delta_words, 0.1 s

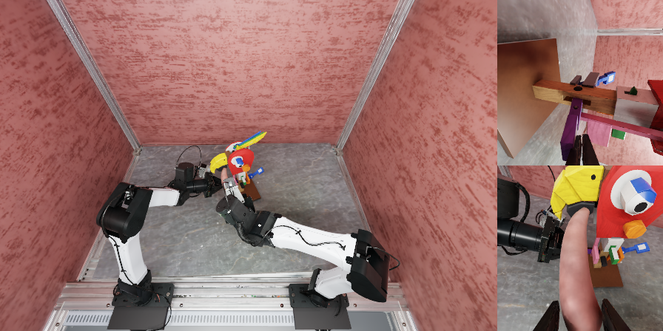R -54 658 393, -27 49 83, 93 -9 36, 35. L -103 773 536, 89 32 34, 30 -95 11, 0. Camera 889, 0 77 64, 100 0 0

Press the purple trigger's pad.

R right 0 close 35 L left 6 down 18 away 3 tipnear 1 ccw 1
